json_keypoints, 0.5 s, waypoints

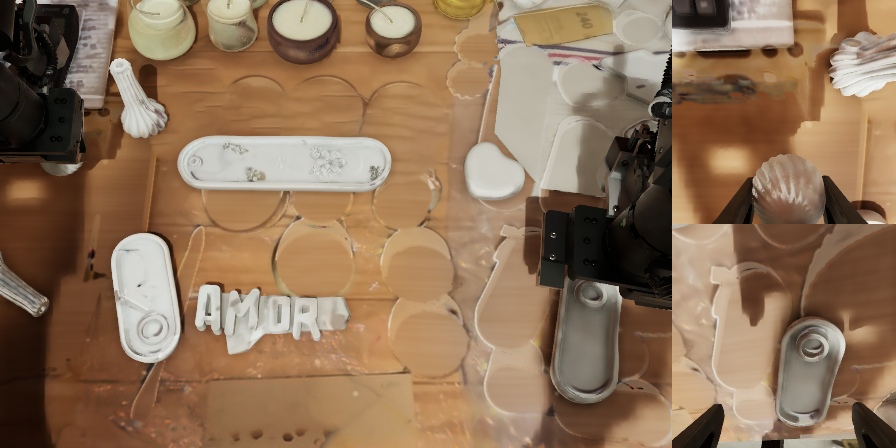R 265 -303 77, 5 4 -100, -17 -98 -5, 90. L 420 240 64, 25 0 -97, 0 -100 0, 46. Camera 43 -66 625, 46 1 -89, 1 -100 0
{"right": {"points": [259.4, -307.6, 196.5, 274.3, -248.4, 79.5, 255.9, -356.8, 74.1]}, "left": {"points": [389.8, 239.6, 180.7, 419.8, 207.0, 64.4, 419.8, 272.6, 64.5]}}

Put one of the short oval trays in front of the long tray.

{"right": {"points": [237.9, -317.4, 196.8, 251.4, -265.8, 76.9, 224.2, -368.7, 76.8]}, "left": {"points": [391.0, 240.1, 181.5, 421.3, 214.7, 65.4, 421.3, 265.1, 65.4]}}
